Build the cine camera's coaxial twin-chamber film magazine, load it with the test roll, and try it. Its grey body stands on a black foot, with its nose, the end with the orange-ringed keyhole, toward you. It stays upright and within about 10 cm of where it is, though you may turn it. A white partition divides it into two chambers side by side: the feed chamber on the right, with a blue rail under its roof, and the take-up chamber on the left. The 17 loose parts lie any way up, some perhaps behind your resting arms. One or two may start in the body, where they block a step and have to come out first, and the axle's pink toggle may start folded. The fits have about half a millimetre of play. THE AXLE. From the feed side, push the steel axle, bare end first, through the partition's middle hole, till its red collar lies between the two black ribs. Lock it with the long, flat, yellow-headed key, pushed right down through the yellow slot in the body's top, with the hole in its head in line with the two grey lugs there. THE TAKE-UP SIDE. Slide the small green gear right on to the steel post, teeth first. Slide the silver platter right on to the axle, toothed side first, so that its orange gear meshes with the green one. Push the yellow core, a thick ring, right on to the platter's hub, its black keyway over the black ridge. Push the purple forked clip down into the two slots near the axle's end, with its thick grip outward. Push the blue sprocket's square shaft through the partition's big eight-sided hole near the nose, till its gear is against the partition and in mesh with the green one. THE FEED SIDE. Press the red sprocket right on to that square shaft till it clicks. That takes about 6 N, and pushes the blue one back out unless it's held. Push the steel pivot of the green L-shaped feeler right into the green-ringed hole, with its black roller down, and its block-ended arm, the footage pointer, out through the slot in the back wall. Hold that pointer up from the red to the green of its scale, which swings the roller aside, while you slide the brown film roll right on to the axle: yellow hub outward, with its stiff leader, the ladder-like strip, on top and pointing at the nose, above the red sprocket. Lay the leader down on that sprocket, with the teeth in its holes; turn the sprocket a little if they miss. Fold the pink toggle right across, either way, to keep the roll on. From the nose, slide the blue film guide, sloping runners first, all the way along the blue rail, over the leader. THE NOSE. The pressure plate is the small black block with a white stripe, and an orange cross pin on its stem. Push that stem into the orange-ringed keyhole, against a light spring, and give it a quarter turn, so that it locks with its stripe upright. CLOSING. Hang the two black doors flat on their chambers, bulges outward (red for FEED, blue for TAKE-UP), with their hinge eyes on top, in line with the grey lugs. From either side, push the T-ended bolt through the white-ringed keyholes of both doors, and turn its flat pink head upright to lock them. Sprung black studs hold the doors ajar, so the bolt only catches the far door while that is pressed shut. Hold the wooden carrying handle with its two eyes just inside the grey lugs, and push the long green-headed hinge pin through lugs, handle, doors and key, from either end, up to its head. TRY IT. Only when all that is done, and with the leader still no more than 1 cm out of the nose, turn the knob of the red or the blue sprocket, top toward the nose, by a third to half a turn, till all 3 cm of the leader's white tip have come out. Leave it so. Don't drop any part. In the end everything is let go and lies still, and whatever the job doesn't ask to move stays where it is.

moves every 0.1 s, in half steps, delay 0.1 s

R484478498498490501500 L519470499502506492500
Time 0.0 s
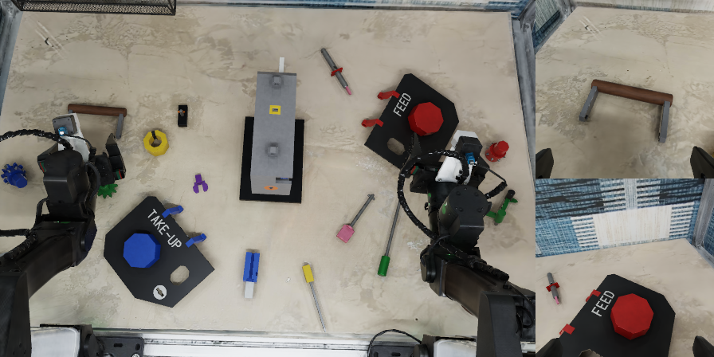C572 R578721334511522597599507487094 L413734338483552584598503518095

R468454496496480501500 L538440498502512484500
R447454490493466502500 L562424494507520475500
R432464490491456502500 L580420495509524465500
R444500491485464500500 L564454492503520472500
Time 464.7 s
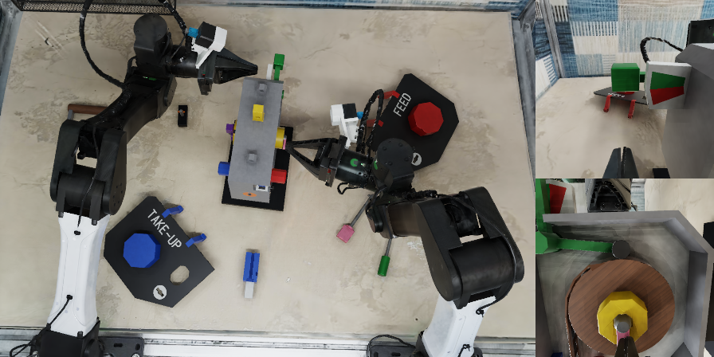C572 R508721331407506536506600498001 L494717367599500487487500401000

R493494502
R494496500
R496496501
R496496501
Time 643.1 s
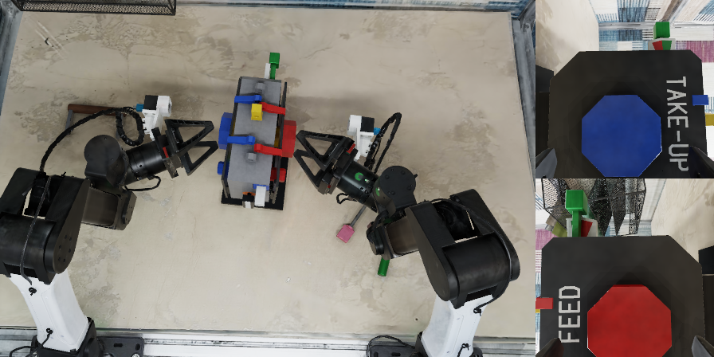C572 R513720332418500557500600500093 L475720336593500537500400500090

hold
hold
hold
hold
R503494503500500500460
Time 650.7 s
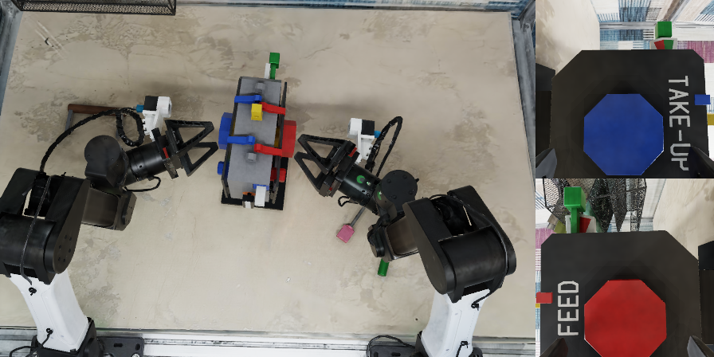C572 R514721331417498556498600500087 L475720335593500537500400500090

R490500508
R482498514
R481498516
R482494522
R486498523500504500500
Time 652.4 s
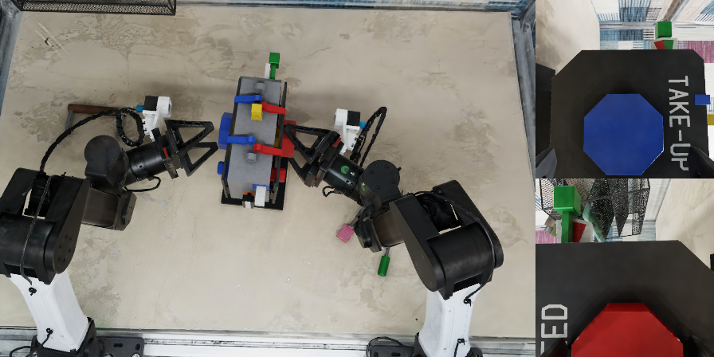C572 R507721336418497557497600500087 L475720335593500537500400500090

hold
hold
R500498500502500501495
R500498500502500501495
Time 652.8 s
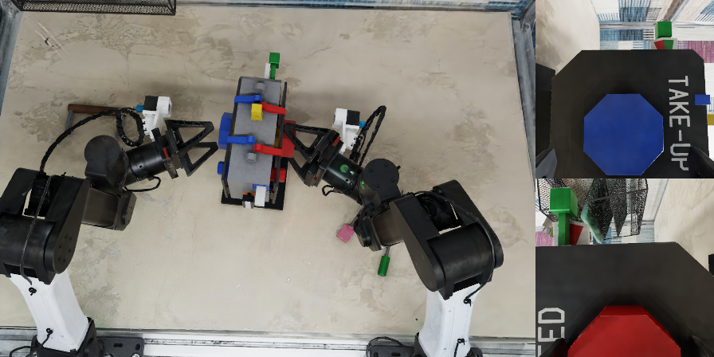C572 R507721336418498557497600499086 L475720335593500537500400500090

R500498500502500501492
R500496500502500501492
R500496500502500501492
R500496500502500501492
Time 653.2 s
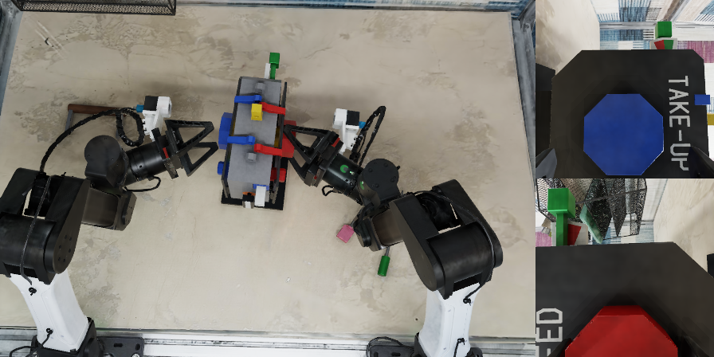C572 R507722336418498557497600499075 L475720335593500537500400500090

R500496500502500501492
R500496500502500501492
R500496500502500501492
R500498500500500500492
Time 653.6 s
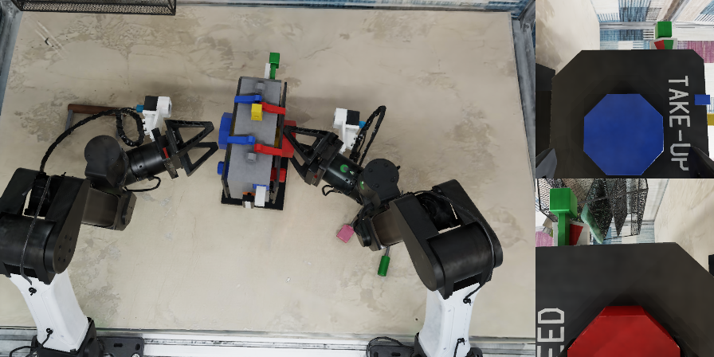C572 R507721336418497557497600500063 L475720335593500537500400500090

R500500500500500500492
R500502500498500499492
R501502498498500499495
R501502498498500499495
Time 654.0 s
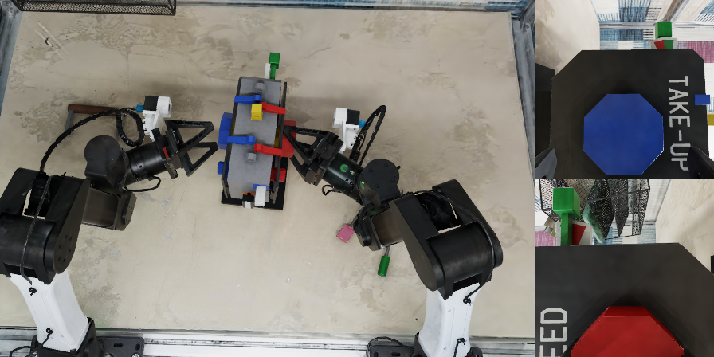C572 R507721336418497557497600500062 L475720335593500537500400500090

R500502500500500500506
hold
hold
hold
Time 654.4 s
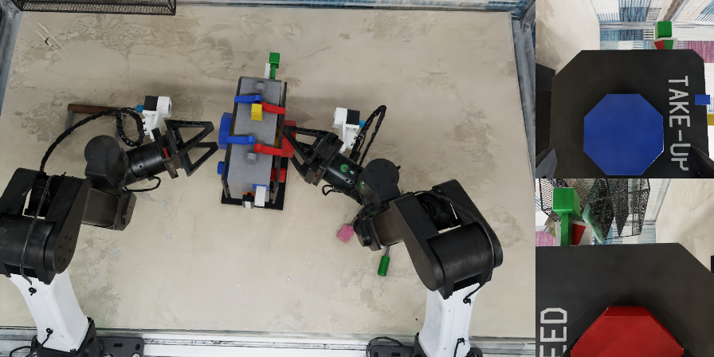C572 R507721336418497557497600500062 L475720335593500537500400500090

R500502500499500498500
R499500502
R499500502499500496500
R499498504500500494500
R498498506500500492500
R498498506498500491500
R499500504500500494500
hold
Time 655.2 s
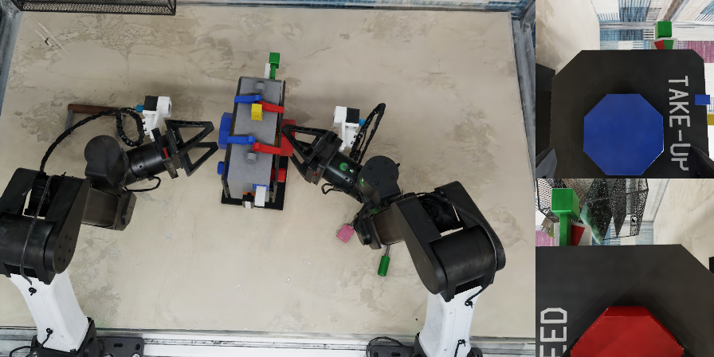C572 R507721336418499557499600500062 L475720335593500537500400500090

hold
R499500502
R498500501
hold
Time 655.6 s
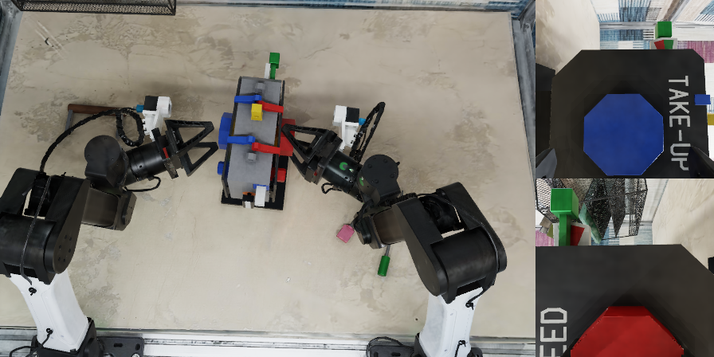C572 R507721337418500557500600500062 L475720335593500537500400500090

hold
hold
hold
hold
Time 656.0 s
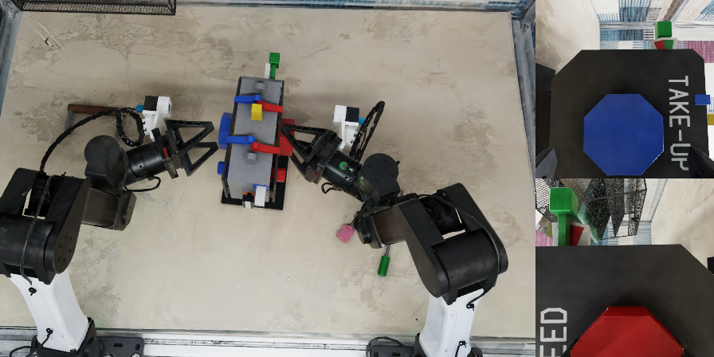C572 R506721337417501556501600500062 L475720335593500537500400500090

hold
hold
R498500501500502500509
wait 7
R498500501500502500514
